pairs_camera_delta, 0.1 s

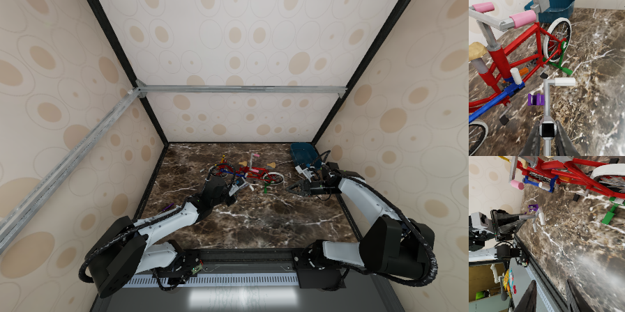R 255 156 659, -86 18 47, 50 32 80, 31. L 21 162 703, 67 -10 73, 53 76 -38, 16. Camera 793, 1 -65 -76

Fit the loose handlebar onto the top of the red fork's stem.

R: position x=+0 y=+0 z=+0 grip=+1 | L: position x=+42 y=-15 z=-12 rotation rx=+1.5 ry=+7.9 rz=-1.9 grip=-16
